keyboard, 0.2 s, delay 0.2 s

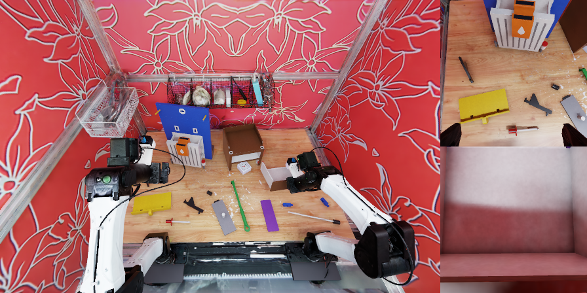R 318 745 403, -13 94 32, 98 7 19, 12. L -240 532 358, 5 78 63, 100 0 -7, 93. Camera 862, -1 75 66, 100 1 0

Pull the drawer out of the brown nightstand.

R> a1 r1 x12
